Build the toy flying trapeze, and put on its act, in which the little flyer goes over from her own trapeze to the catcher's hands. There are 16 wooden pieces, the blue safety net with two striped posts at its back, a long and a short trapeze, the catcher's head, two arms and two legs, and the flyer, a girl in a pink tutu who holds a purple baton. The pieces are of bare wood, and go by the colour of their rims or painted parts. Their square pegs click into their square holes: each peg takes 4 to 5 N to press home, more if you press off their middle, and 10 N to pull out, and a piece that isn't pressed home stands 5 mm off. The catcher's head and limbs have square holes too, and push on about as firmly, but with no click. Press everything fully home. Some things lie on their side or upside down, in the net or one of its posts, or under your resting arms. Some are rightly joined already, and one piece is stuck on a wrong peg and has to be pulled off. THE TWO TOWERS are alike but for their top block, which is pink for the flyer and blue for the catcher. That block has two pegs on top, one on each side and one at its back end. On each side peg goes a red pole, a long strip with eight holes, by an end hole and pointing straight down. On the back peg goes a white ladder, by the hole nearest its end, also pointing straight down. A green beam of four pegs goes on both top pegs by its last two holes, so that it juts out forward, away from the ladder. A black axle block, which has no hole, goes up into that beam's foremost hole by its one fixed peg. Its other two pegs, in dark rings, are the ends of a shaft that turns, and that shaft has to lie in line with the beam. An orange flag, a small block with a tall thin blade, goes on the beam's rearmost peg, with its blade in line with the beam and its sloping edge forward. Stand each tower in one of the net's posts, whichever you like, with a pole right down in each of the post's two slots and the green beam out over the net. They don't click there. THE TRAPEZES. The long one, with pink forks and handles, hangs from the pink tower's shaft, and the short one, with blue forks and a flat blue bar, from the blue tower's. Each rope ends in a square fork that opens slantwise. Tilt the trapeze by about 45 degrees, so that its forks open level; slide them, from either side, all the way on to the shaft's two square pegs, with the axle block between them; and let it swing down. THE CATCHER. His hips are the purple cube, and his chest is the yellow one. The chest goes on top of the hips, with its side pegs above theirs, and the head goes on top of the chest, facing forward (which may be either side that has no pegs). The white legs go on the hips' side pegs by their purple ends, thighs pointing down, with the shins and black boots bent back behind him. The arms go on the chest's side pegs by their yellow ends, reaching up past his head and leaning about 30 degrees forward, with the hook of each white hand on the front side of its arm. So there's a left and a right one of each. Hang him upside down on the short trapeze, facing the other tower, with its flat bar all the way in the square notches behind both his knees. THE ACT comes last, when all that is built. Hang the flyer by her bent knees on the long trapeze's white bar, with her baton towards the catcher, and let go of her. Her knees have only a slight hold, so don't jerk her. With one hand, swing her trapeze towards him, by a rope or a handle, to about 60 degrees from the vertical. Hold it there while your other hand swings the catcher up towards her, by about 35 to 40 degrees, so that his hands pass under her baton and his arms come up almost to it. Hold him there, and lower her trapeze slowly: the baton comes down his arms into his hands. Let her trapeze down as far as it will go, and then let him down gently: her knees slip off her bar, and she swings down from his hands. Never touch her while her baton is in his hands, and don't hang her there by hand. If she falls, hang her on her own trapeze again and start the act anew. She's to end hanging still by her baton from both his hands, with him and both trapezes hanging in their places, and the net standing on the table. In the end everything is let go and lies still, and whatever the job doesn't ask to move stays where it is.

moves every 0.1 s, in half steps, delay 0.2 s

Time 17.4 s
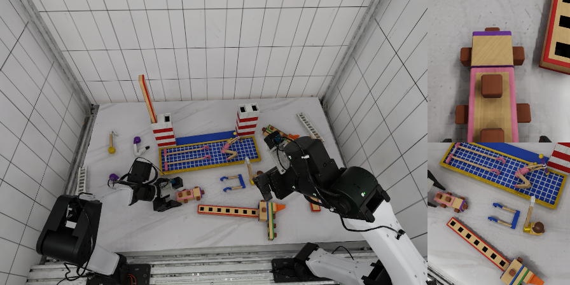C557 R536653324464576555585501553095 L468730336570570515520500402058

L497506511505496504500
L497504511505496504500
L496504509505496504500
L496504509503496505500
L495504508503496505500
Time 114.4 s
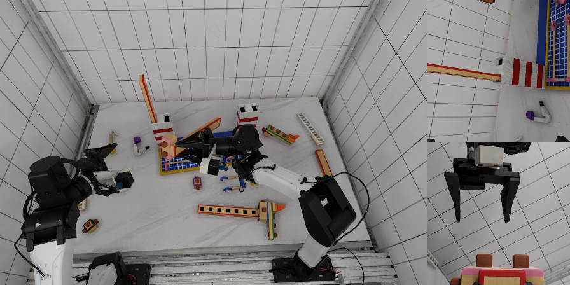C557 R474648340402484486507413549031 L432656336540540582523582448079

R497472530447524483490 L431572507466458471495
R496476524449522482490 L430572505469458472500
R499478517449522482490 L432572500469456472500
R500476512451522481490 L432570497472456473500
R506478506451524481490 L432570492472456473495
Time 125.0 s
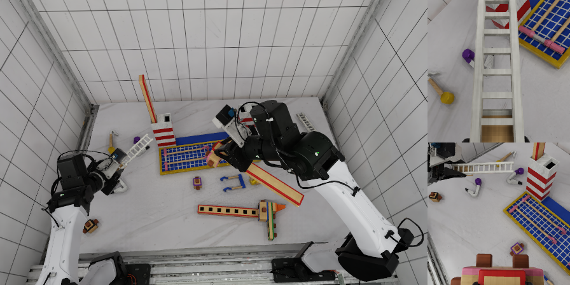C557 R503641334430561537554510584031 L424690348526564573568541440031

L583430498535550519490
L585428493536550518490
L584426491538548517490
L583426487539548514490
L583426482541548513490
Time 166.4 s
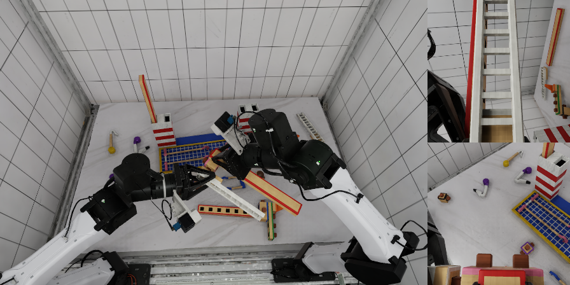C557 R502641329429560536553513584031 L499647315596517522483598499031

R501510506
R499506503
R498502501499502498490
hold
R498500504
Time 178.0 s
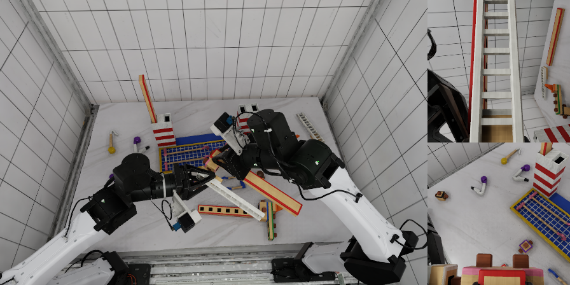C557 R502642329430561537554512583031 L499646315596517522483599499031

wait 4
R500504500
R500504500
R500504500
R500504500
R500504500
R500504500
R500504500
R500504500
R500504500
R500504500
R500504500
R499504498
R499504498
R500504500
R500504500
R500504500
R501500497499498503490
R501496495501496506490
R502494492501496506490
R503492493503498505490
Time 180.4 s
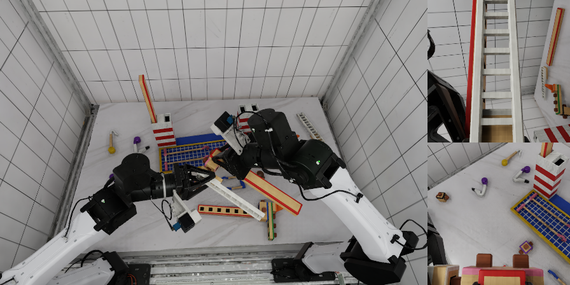C557 R502642329429561536553513584031 L499647315596518522482598499031

R502494496503500501490 L500496500
R503500501501502497490 L500496500
L500496500
R505500504
R505500504
R504500502
R504500502
R504500502
hold
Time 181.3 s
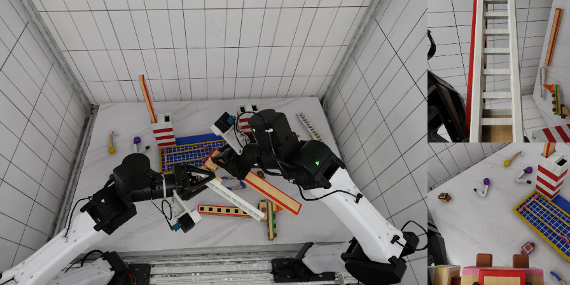C557 R502642329429560536553513584031 L499647315596518522482598499031

hold
hold
hold
hold
hold
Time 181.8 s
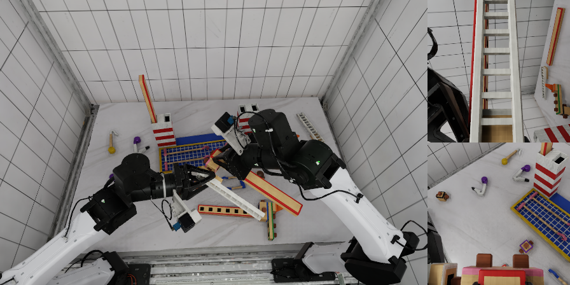C557 R502642329430561536554513583031 L499646315596517522483599499031

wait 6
R501498502
hold
hold
R501500502498500501490
hold
hold
R501500502
hold
hold
hold
hold
hold
R500500500
hold
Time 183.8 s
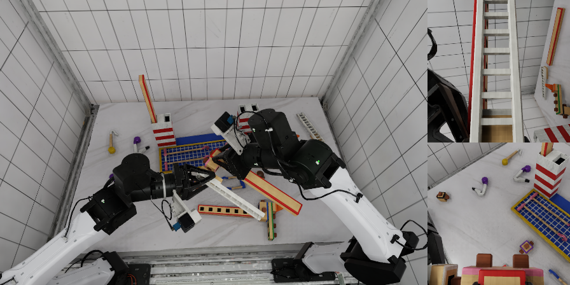C557 R502642329429561536554513583031 L499647315596517522483599499031

R499500498
hold
R498500497
R498500497
R498500497
hold
R498500497
R498500497
hold
R498502497
R498502497
R498502497
R498502497
R498502497
R498502497
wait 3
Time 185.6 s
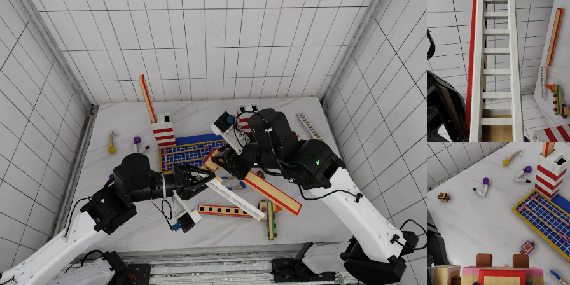C557 R501641329429561536554514583031 L499647315596517522483598499031

hold
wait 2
R501502497
hold
R501502497
R500502496
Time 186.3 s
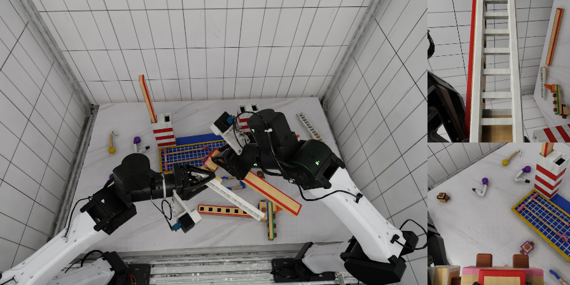C557 R501641329429561536554513583031 L499647315596517522483598499031

R500502496
R500502496
hold
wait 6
R503502501
R504504502
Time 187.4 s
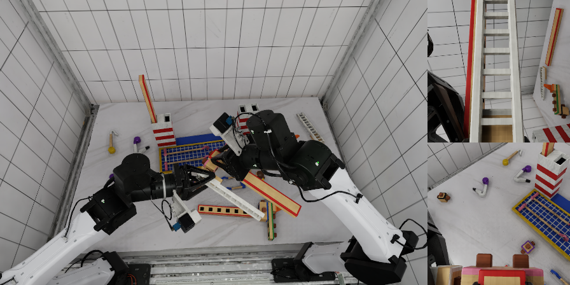C557 R501641328429561536554513583031 L499647315596517522482598499031

R505504504
R507504507
R506504506
R505502504
R502502503
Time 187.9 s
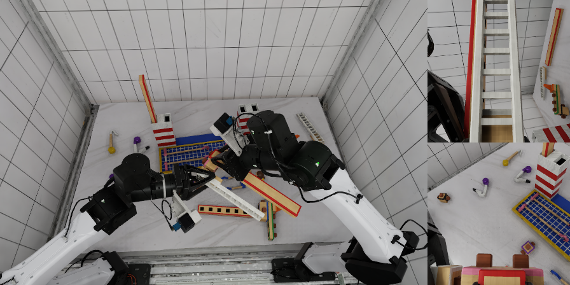C557 R501642329429561536554514583031 L499647315596517522482598499031

R502502503
R504502502
R502502503
R502502503
R504502502
R502502503
R502502503
R504502502
R504502502
R502502503
R505504504
R506508506498498501490
R506508506
R506506506
R504504502
R500502500
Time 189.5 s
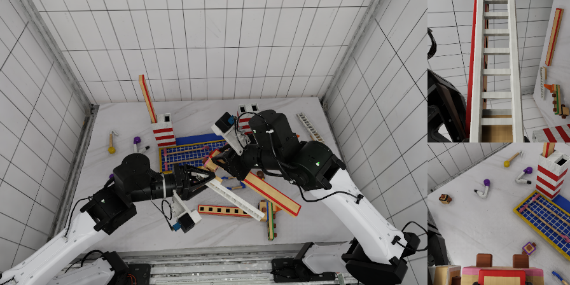C557 R502642329428560536554515583031 L499647315596517522483598499031

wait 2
R502502503
R502502503
R502502503
R502502503
R504502502
R502502503
hold
R501504502
R500506500
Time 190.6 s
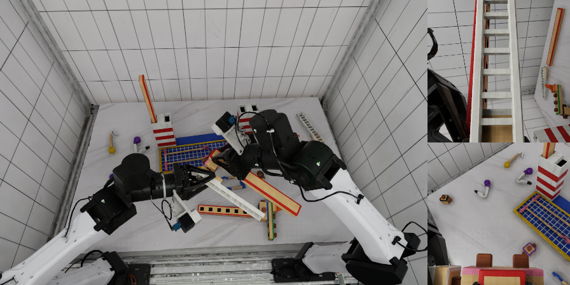C557 R502641329428559536553515583031 L499646315596517522483599499031

R500504500
R501506502
R501508502500500496490
R501512502500500493490
R501512502500500493490
R504512502500500493490
R504508502500500496490
R503504501499500498490
R503504501
R503506501
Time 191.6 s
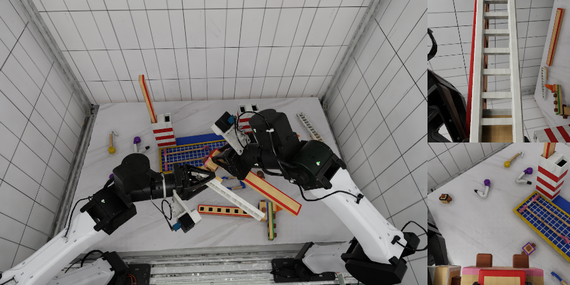C557 R502641329428560535553514584031 L499647315596517522483598499031

R501504502
R500504500
R500504500
R503504501
R503504501
R503504501
R502504499
R501504502
R500506500
R501504502
R501504502
R501506502
R500504500
R503504501
R503504501
R503504501
R501506502
R501506502
R501506502496500498490
R501506502
R503506501
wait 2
R496496500
R494494501500498504490
R495494503
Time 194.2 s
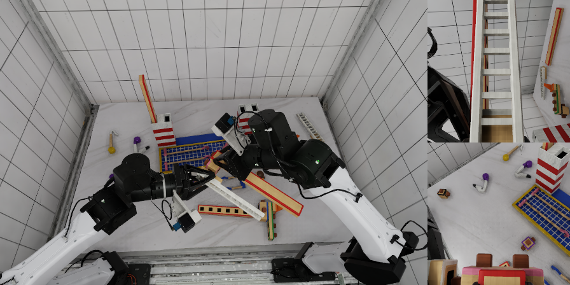C557 R502643329430562534554515583031 L499647315596517523482598499031

R495494503
R495496503499498505490
R494496501
R494496501
R492496502
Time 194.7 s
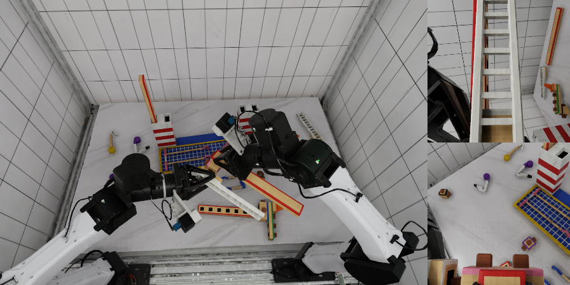C557 R503643329429562534553516583031 L499647315596517523483598499031

R493496504
R495498503
R494498501499498503490
R494498501
R492498502
R494496501
R495496503
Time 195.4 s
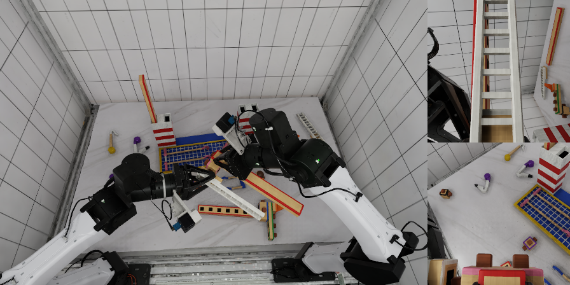C557 R503643329429562533553516583031 L499647315596517523483598499031

R495494503
R495494503
R495494503
R495494503
R495494503
R495494503
R495494503
R497494502
R497492502
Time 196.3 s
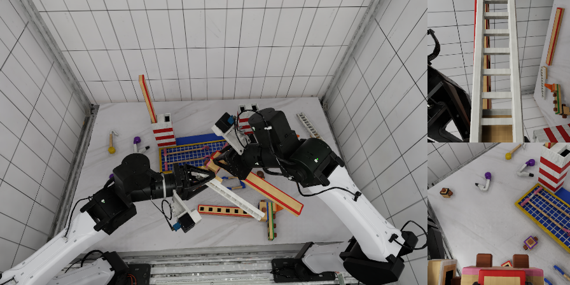C557 R502644329429563532553517583031 L499647315596517522483598499031

R497492502
R497492502
R497492502
R493486504501500506490
R488480507504502510490
R490480506504502510490
R493484504502502508490
R500496500499500503490
R504502495497500499490
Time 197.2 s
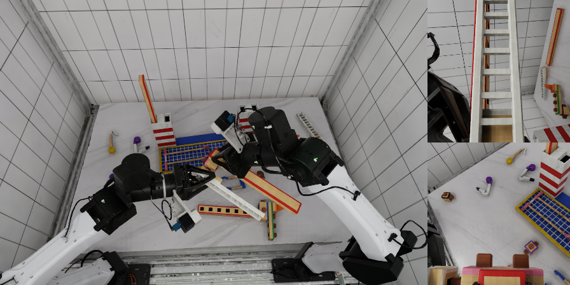C557 R501642330427560533552517584031 L499647315596517522483598499031

R506506494498500497490
R506506494
R506506494
R506506494
R506506494
R505506497
R505504497
R503502498
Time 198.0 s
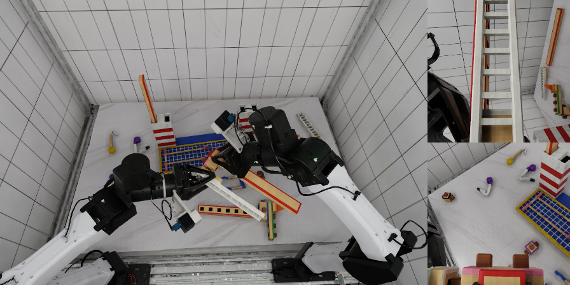C557 R502643330428561532552517583031 L499647315596517522483598499031

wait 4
R502498499
hold
R502496499
R502496499
R502496499
R502494499
R502494499
R500494500
R500494500
R500494500
R500494500
R500494500
R500494500
R500494500
R500494500
R500494500
R500496500
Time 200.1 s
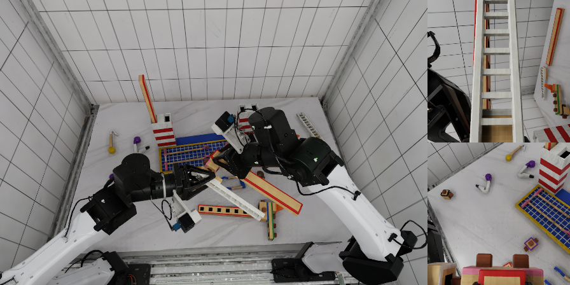C557 R502643329429562533553517583031 L499647315596517522483598499031

hold
hold
hold
hold
R499498498
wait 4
R499498498499500503490
hold
hold
hold
R497500499498498504490
R496502500
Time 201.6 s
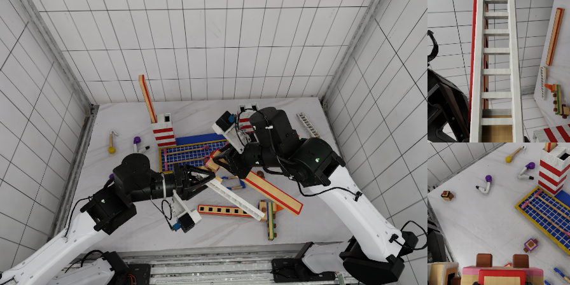C557 R502642329428561533553517583031 L499647315596517522483598499031

R496502500
R495502499
R496502498
R497502499
R497502499
R495504499
R495502499
R496504498
R497504499
R497504499
R497504499
R496504498
R496504498
R496504498
R496504498
R496504498
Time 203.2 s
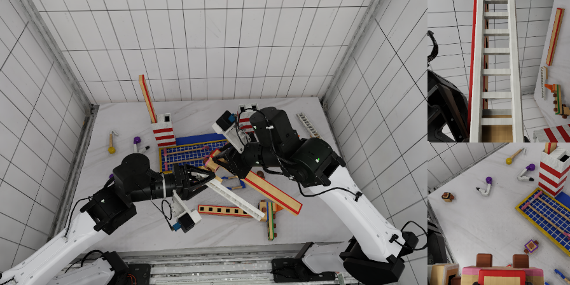C557 R502642329428561533553517583031 L499647315596517522483599499031

R498504497
R499506498
R499506498
R499506498
R499510498497498499490
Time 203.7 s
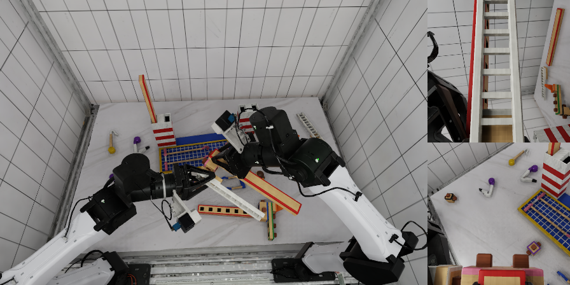C557 R501642329427560532552518584031 L499647315596517522483599499031

R500514500
R500512500
R500512500
R503508501
R504504502
R504504502
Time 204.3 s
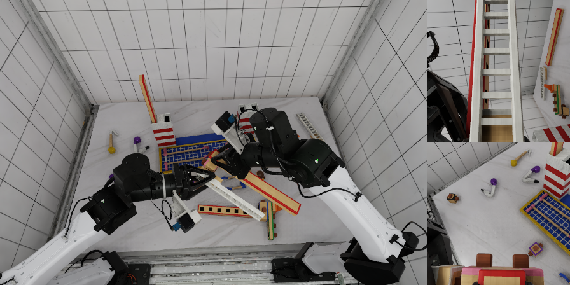C557 R501642329426559531550519584031 L499647315596517522483598499031

R504504502
R504504502
R504504502
R503504501
R503504501
R503504501
R503504501
R503504501
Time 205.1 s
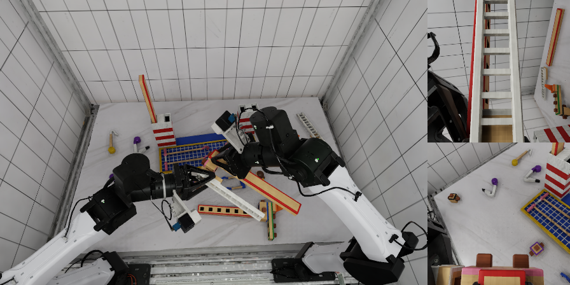C557 R501642329426559530550520584031 L499647315596517522483599499031

R503504501
R503504501
R501506502
R501506502
R503508501502504499490
R504510502
R504510502
R503508501
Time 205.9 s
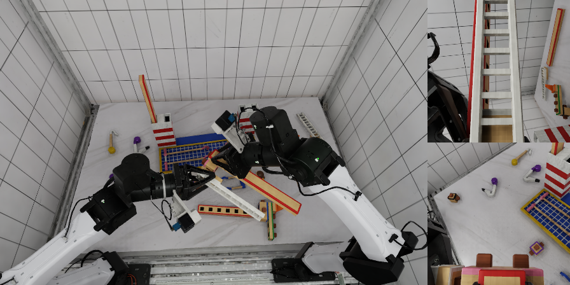C557 R501642329426560531551520584031 L499647315596517522483599499031

R503506501
R500504500500500500490
hold
hold
hold
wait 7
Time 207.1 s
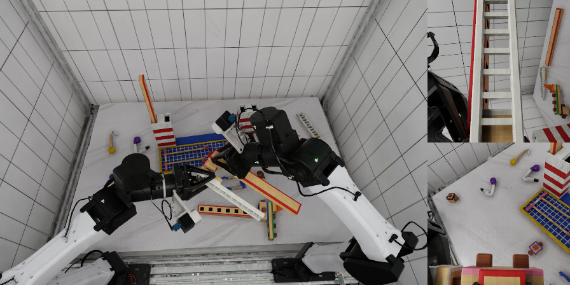C557 R501642329426560531551520584031 L499647315596517522482598499031

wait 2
R502502499
hold
R503504501
R503504501
R503504501
R503504501
R503504501
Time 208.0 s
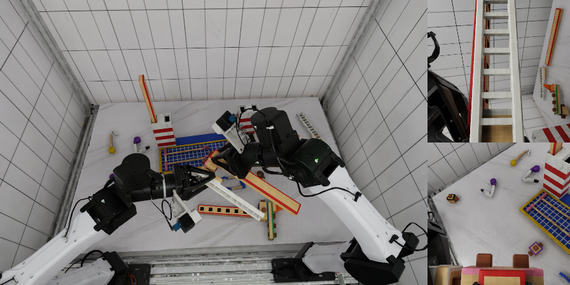C557 R501642329426559531551520584031 L499647315596518522482598499031

R502504499
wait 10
R503504501
R503504501
R503504501
R502506499
R502506499
R501506502
R501506502
R501506502
R501506502
R501506502
R501506502
R500506500
R500506500
R500506500
R500506500
R500506500
R500506500
R500506500
R500506500
R502512499499500494490
R501518497498502492490
R502520496496502490490
R503520498495502491490
R503518498495502491490
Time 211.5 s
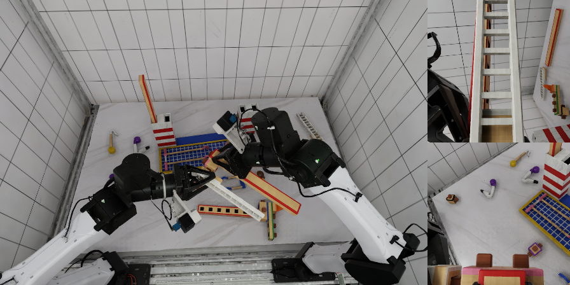C557 R502642329425559532551519584031 L499647315596517522482598499031

R502512499497500495490
R501504502499500498490
R501504502
R500506500
R500506500
R500506500
R500506500
R500506500
R500506500
R501506502
R500506500
R500506500
R500506500
R501506502
R501506502
R501514497494502494490
R500518493493502493490
R502524492492504491490
R502524492490504492490
R502524492490504492490
R502514496495500496490
R501504502497498499490
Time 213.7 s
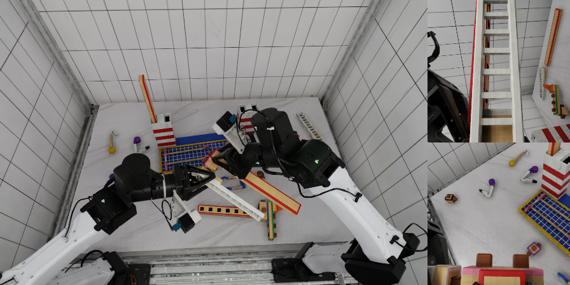C557 R502642329426559532552519584031 L499647315596518522482598498031

R501504502
R500504500
R500506500
R500506500
R500506500
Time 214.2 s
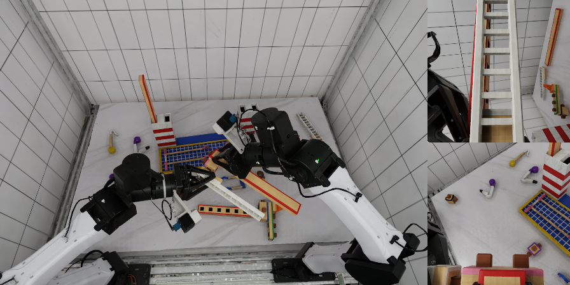C557 R502642329426559532551519584031 L499647315596518522482598499031

R500506500
R500506500
R500506500
R500506500
R500506500
R500506500
R502506499
R502506499
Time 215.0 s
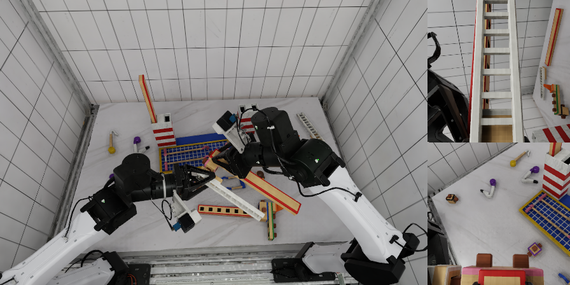C557 R501642329426559531551519584031 L499647315596518522482598498031

R502506499
R502506499
R502506499
R502506499
R500506500
R500506500
R500504500
R500504500
R500504500
R500504500
R500504500
R500504500
R500504500
R500504500
R500504500
hold
R500504500
R498506501
R497510499499502498490
R497510499
R498508501
R501502502
R501498502 L500496500
L500496500
L500496500
L500496500
L500496500
L500496500
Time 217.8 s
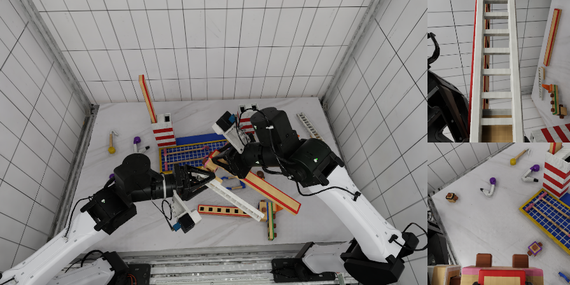C557 R501643329426560531551520584031 L499648315596518522482598498031

L500496500
L500496500
hold
hold
R490476504507496512490 L500524500493500507490
R486460504513496518490 L504546502485500514490
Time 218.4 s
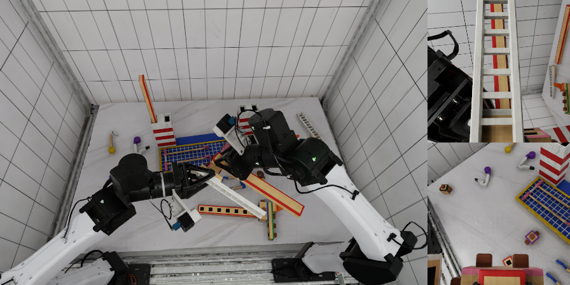C557 R504648329432567529555520581031 L499641315597509523490599506031

R486458504513496518490 L504552502484500517490
R486454504514496519490 L504554502483500518490
R486452504514496519490 L504554502483500518490
R500500500500500500490 L504552502483500518490
L504552502483500518490
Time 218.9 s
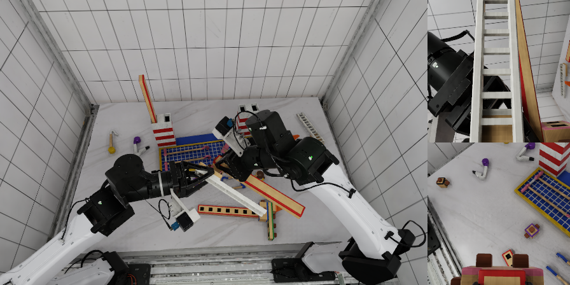C557 R504650329433568529555520581031 L499640315597508523490599507031

L504552502483500518490
R491486505504498507490 L504554502483500518490
R490478506508498509490 L504554502483500518490
R488478507508498509490 L504552502484500517490
R488478507508498509490 L501548502483500515490
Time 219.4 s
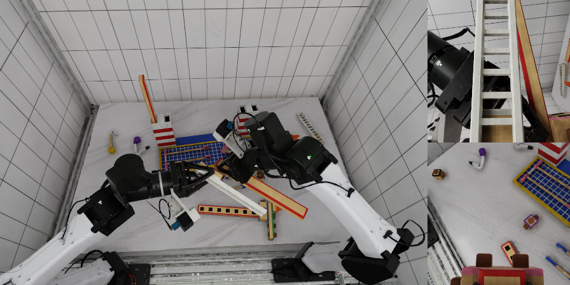C557 R505652328436572527556520580031 L499641315597509523489599506031

R491484505505498509490 L501548502485500514490
R497494502502500503490 L501548502485500514490
R500498500500500500490 L501548502485500514490
R498496501 L501548502485500514490
R495492503 L503548501485500514490
R491484505504500507490 L503546501485500514490
